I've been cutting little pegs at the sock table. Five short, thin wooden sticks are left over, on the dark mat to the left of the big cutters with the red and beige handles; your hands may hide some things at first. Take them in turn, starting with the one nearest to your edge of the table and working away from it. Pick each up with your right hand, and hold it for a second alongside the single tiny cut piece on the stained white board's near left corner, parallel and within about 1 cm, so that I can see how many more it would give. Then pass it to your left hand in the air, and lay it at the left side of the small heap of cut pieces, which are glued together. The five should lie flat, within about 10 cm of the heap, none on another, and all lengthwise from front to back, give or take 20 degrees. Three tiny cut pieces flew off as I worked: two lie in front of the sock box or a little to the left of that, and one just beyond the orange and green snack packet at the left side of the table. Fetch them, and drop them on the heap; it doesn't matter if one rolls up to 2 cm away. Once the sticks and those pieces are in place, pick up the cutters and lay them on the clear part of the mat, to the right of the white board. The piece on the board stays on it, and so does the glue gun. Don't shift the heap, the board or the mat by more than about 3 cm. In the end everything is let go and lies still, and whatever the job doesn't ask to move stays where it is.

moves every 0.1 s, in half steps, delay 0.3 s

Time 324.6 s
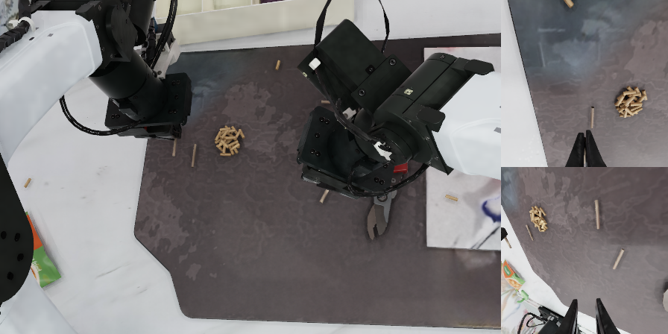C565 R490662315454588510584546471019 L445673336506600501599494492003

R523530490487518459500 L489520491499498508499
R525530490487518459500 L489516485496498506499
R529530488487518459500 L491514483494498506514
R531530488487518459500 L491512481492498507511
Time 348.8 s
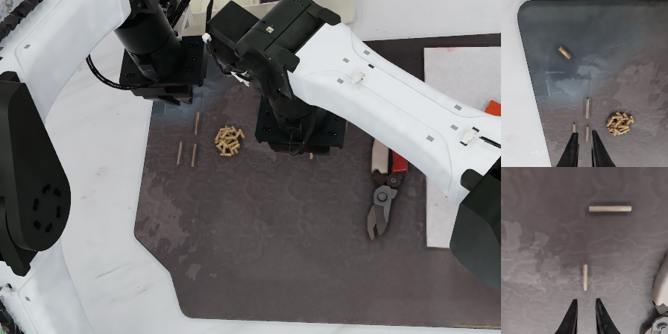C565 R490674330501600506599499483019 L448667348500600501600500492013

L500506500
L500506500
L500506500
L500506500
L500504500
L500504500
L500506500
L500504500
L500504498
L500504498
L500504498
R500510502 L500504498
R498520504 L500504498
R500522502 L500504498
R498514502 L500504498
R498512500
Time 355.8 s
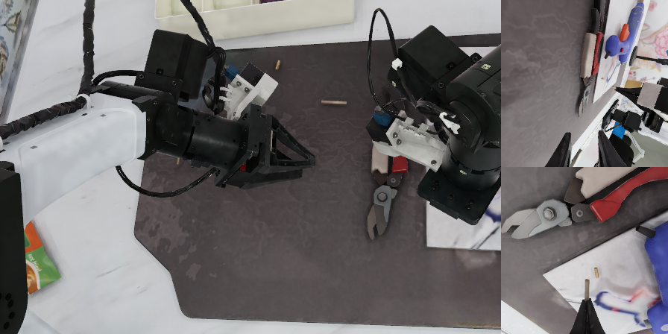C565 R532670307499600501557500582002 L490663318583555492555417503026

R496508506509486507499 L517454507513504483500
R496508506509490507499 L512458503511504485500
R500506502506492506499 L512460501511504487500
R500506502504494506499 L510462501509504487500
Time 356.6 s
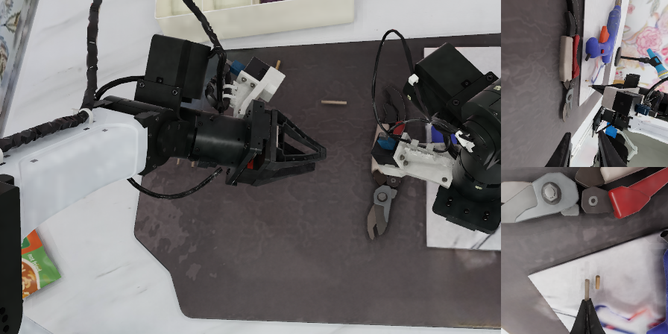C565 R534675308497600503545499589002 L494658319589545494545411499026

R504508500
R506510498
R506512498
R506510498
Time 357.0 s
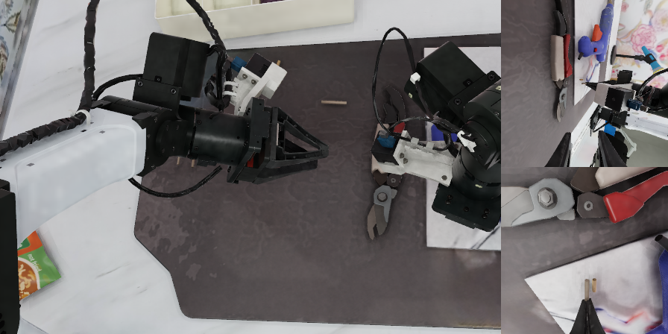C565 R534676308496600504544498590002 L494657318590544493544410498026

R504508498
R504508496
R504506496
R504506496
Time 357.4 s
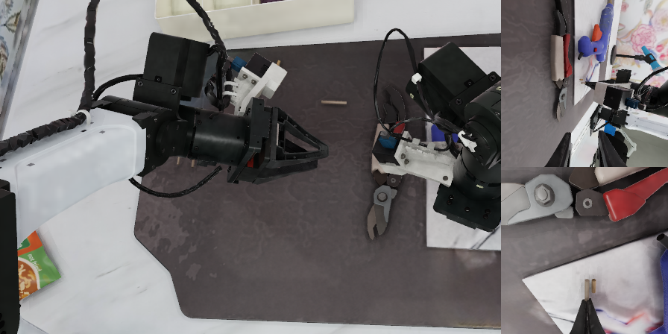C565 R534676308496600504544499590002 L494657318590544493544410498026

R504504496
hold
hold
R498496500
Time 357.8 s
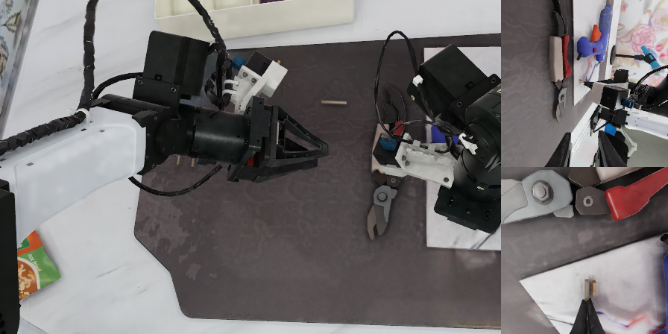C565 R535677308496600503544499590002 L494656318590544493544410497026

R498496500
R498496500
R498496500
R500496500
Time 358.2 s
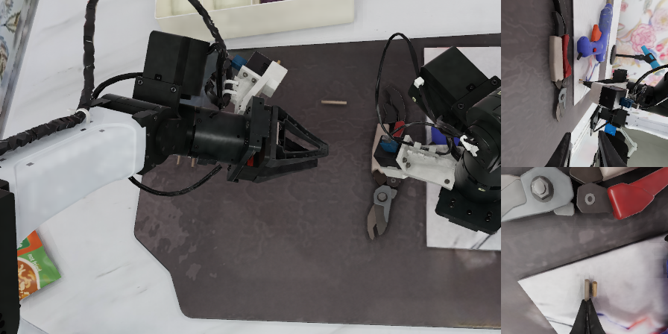C565 R535678308496600504543499590002 L494656318590544493544410497026

R500496500
R500496500
R500496502
R500496502
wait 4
R498480500498502502498
R498462500496506504498
R494450498493516515498
R486442501490526523498
R478446496484534527498
R467452492478538532498
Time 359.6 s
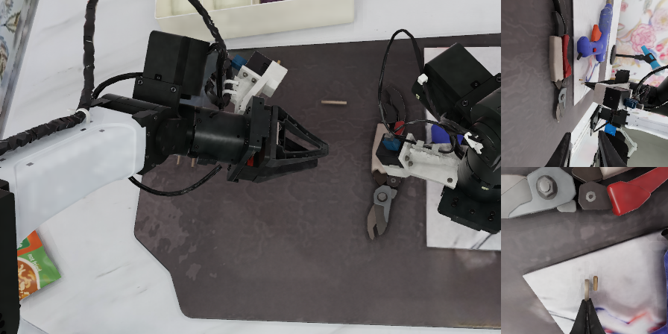C565 R535675308494600503544500590002 L494656318590544493544410497026

R455460487476540534498
R447464486476542534498
R441470488477542536498
R435474491479544538498
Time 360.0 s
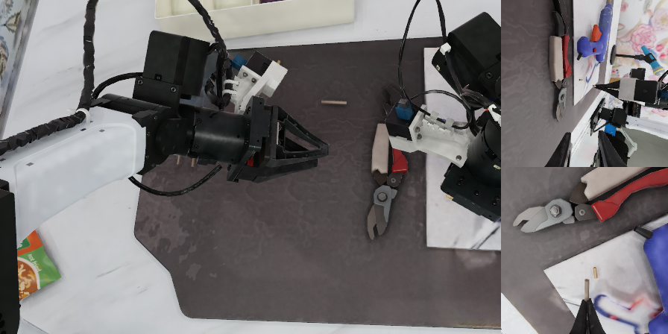C565 R533668308482598499556511582002 L494656318590544493544410497026

R433478493479544538498
R431484493479544538498
R433488493477544538498
R431490493479544540498
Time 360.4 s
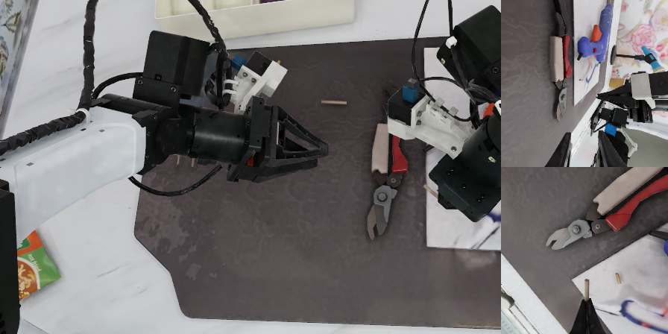C565 R525665306464593494569531565002 L494657318590544493544410497026

R427486495479544542498
R424482498481542542498
R422476508483542541498
R423474512483542543498
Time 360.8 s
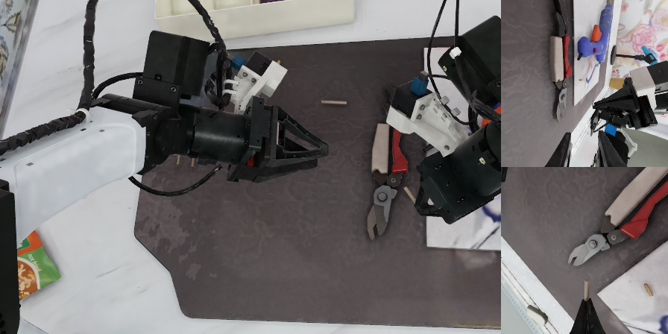C565 R519665304451587494575546547002 L494657318590544493544410497026

R423470518483544543499
R424466524483542543499
R424460532485542545499
R426458536485542545499
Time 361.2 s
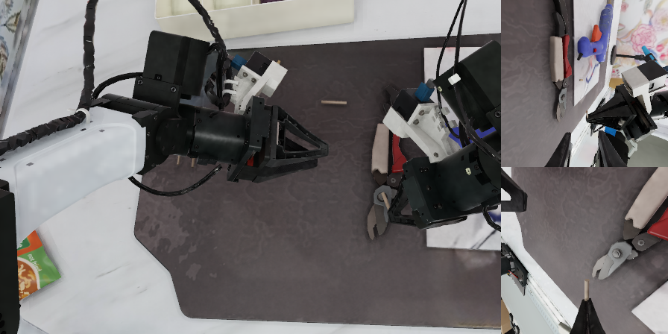C565 R511665302437578498575561525002 L494657318590544493544410497026

R433456539489534539499
R439454541494526531499
R445458540498518524499
R452468534499512520499
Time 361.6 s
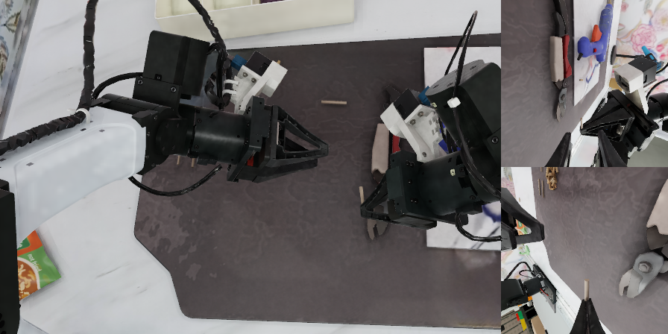C565 R504664304426567506567574503002 L494657318590544493544410497026

R456474533501508514499
R458476533505504512499
R460476533507502510499
R462476531507500508499
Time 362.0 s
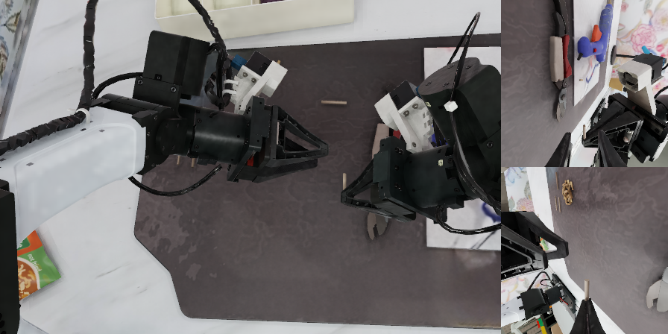C565 R499660307421561510560579494002 L494657318590544493544410497026

R462480529507500508499
R468482524506500506499
R473490518504500506498
R477492516504500504498
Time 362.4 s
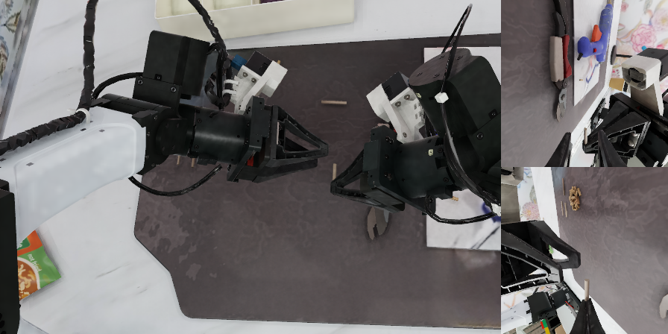C565 R496658310420559511559581493002 L494657318590544493544410497026

R479494516
R479492516504500504499
R479492514504500504498
R483494511
R489494509
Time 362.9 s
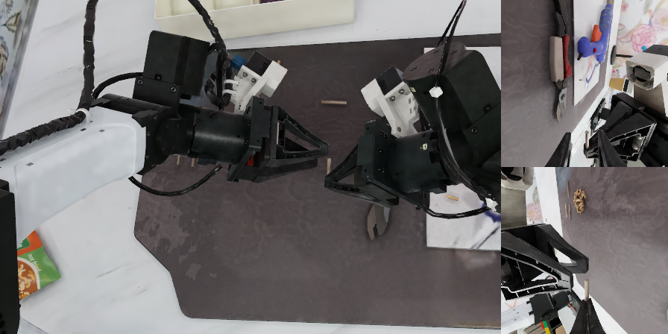C565 R495657311420558512558581494002 L494657318590544493544410497026

R493494509
R497494508
R498496506
hold
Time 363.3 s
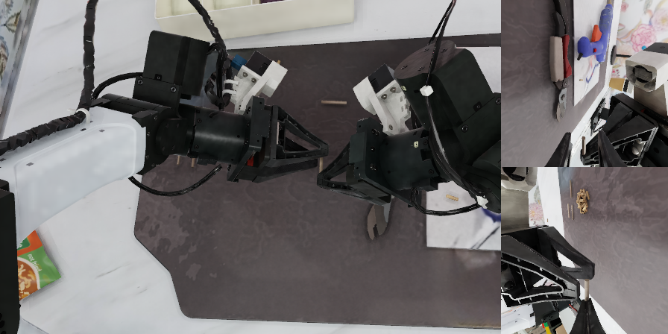C565 R493657312419557512557582494002 L494657318590544493544410497026

hold
hold
hold
L500500500500500500475
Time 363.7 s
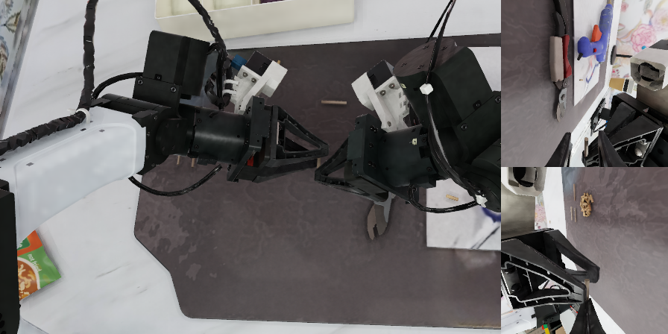C565 R492656313419557513557582495002 L494657318590544493544410497026

L500500500500500500475
L500500500500500500491
hold
hold
hold
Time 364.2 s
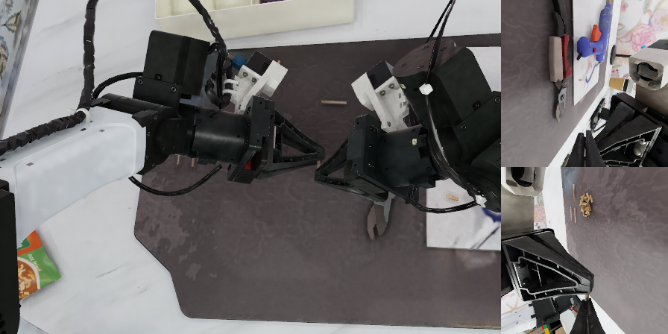C565 R492656313419557513557582495002 L494656318590544493544410497003

R500500500500500500514
R500500500500500500514
R500500500500500500511
hold
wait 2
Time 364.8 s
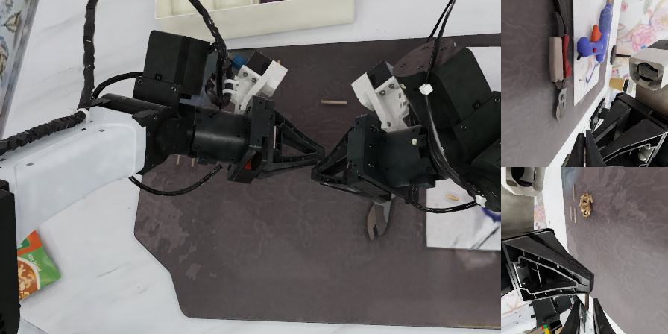C565 R492656313419557513557582495015 L494656318590544493544410497003

R512492497
R526484496
R534478499 L485502509500500504499
R542474503 L469504518501500508499
R535476505508486495500 L452506528501500520499
R523484506511476491500 L436516533498500532499
R513488511517468487500 L426526528495500544499
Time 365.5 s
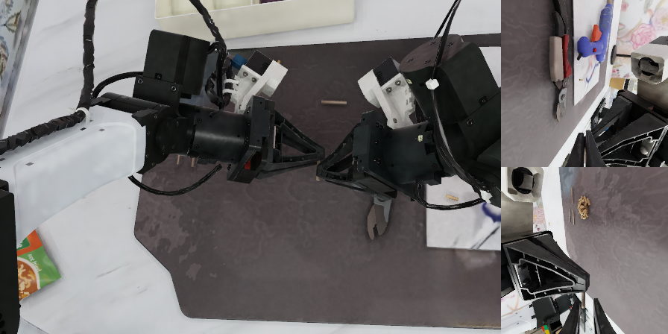C565 R496655315419557514557582494015 L494655319589545493545411496003

R511504511517464483500 L417534522494502551499
R515526507512462477500 L411538517492502555499
R516532505512460475500 L407538517490502557499
R514528503512458475500 L407538515488502557499
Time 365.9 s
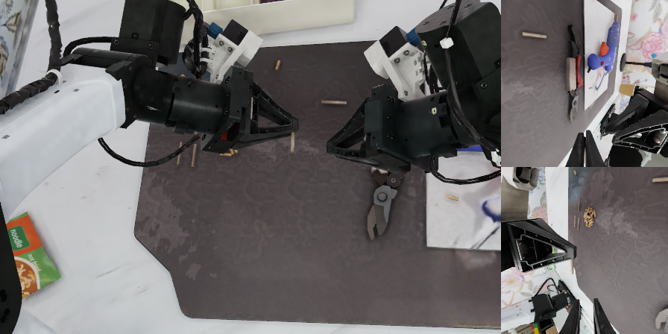C565 R497651319420558513559580505015 L486654328583556498556417492003

R514524503512458477500 L405536517490500559499
R516524503512458477500 L405536517490500559499
R518528503512460475500 L403534517488500559499
R520530503512462475500 L401536521488500559499
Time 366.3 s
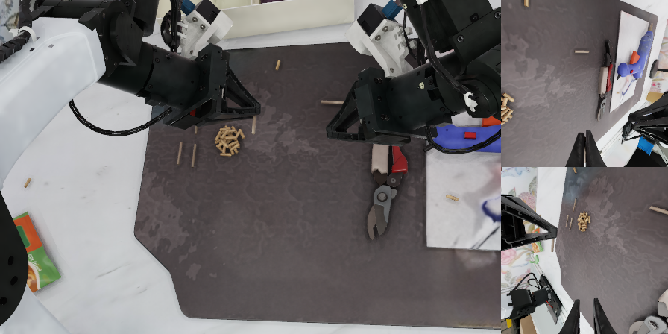C565 R497653326426567506565571526015 L473655336564577500577436491003

R522530504512462473500 L399538522490498559499
R523530506512462473500 L401546517490498559499
R523530508512462471500 L403554517490498559499
R525530506512462471500 L413568515490498559499
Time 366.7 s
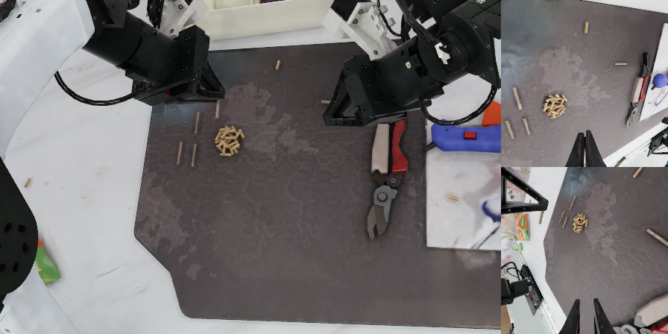C565 R497654330431572501565563543015 L462657343545589503589456490003

R526532504510464471500 L421580514492498559499
R526532502510464471505 L438588507494498549499
R526532502510464469505 L454590503495498538499
R526534502510464469500 L471586494494498527499
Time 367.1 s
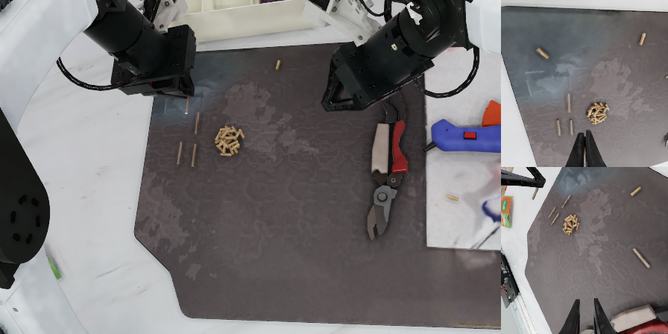C565 R497656337439580498562548562015 L449664347517599502598484492003

R526534502510462469500 L479580490493498517499
R528536500508464469500 L485560489493496511499
R526538500508464469500 L487544489495496508499
R526540496506464469500 L489534489492496507499
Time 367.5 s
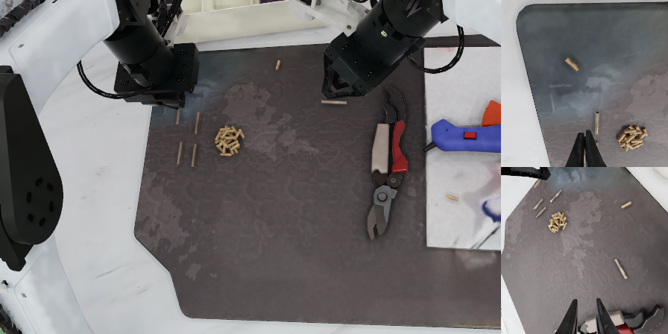C565 R498658343449586499555534576019 L445674349504600503599496490003

R524540494508462467500 L489530483490496507499
R521542490506462467500 L489528481490496507514
R519544487506462467500 L488528479490496507511
R519548483506462467500 L488528479488496507507
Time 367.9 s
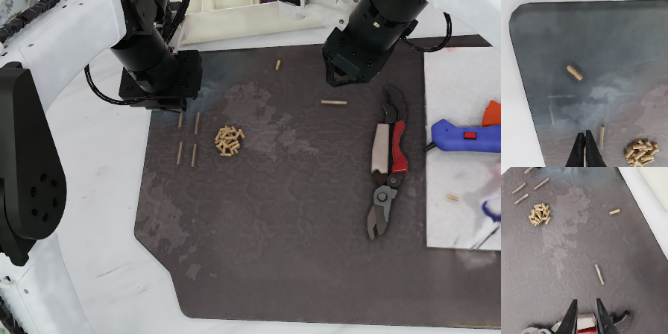C565 R499661348457590502547521586019 L445676350503600504599497490003

R522550478506462467500 L491524481490496507500
R520548476504466470500 L493496484492496505500
R518540477502472474500 L495470488
R516534479500478478500 L500456494
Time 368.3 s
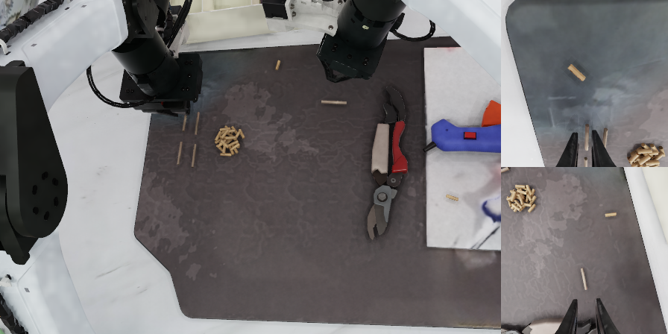C565 R499665351467594505533507594019 L444678350502600503600498491013

R516530479499484482500 L500446502
R514528479495488486500 L502444506
R514528477493492488500 L502444504
R510518477493494490500 L502446502
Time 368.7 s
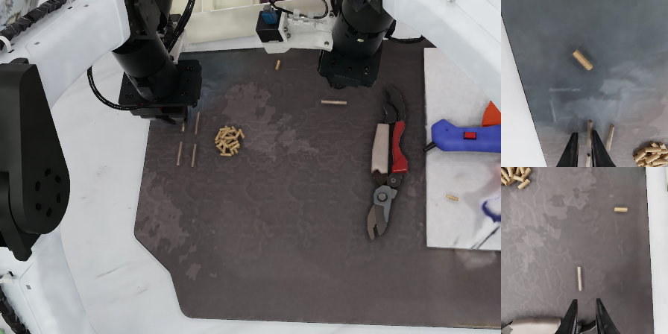C565 R499668351474596507521499598019 L443678347500600498600500492013

R510520475491494491500 L502446504
R508512477493496492500 L502444506508500497500
R508514477493496492500 L503442508508500497500
R510514475491496493500 L503442508508500497500
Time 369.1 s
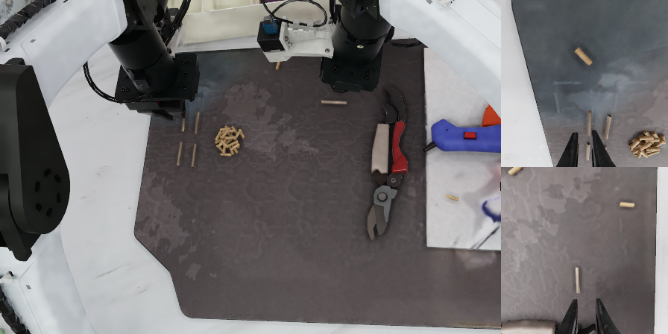C565 R500671352477597507518497598019 L443675347500600497600500492013

R510508475491496493500 L503446508510500497500
R510504475491496493500 L503452508510500497500
R510504475491496493500 L502456506508500497500
R510504475491496493500 L502458506508500497500
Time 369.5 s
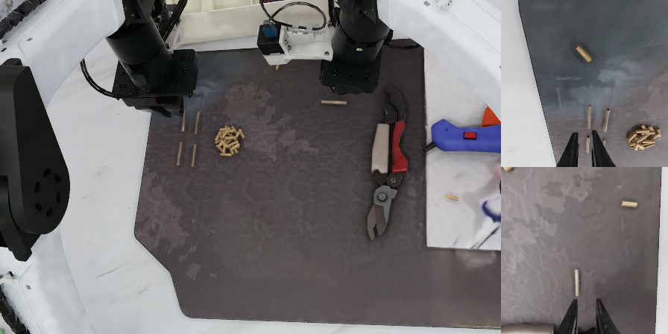C565 R500673352477597507518497598019 L443673347499600496600500492013

R508504477494498494500 L502458506508500497500
R509504481494498496500 L503458508510500497500
R507500487 L503462508510500497500
R502484498 L502474506506500498500
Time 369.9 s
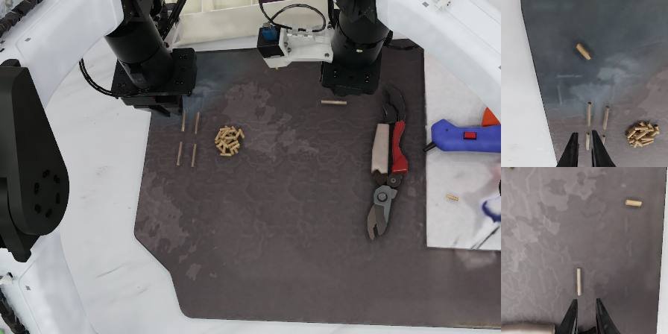C565 R500673351478597506516497599019 L443672347499600496600500492013

R498480502 L502492502
R498480504 L502504500
R498482504 L500508498
R498486504 L502508498
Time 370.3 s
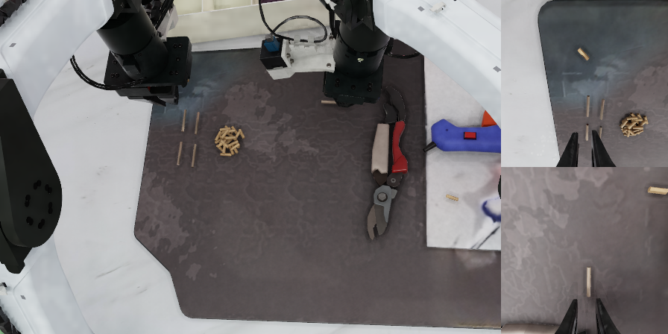C565 R501676348481598502515501599019 L443667348500600501600500492013

R500492502 L502508500
R500498502 L502506500
L500508500
L500506500
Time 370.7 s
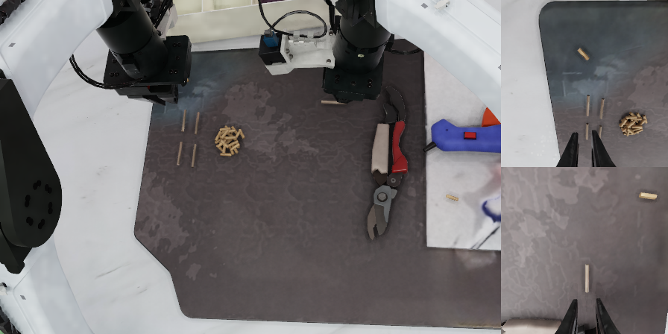C565 R501673349480598504515499599019 L443666348500600501600500492013

L500506500
L500506500
L500506500
L500506500
L500506500
L500506500
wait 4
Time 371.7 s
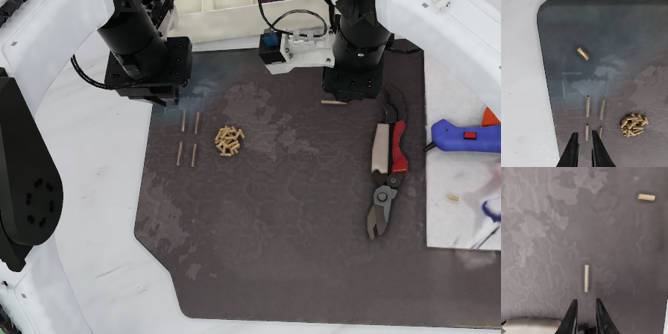C565 R501673349480598504515499599019 L443667348500600500600500492013

R496514500
R494524502
R494526502
R498530500
R498534500
R500538498
R500538498
R500538496
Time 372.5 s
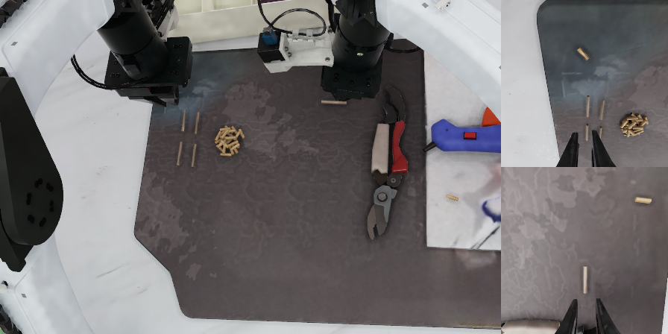C565 R500673349479598505515499599019 L443667348500600500600500492013

R500536498
R500532498
R500530498
R502532496
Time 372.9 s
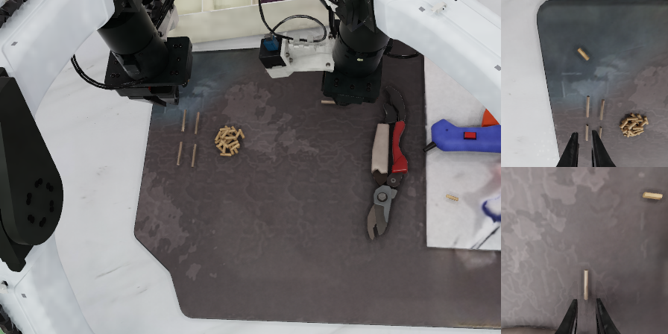C565 R501676349479598504515499599019 L443667348500600500600500492013

R500524498
R500518500
R498512500
R498512500
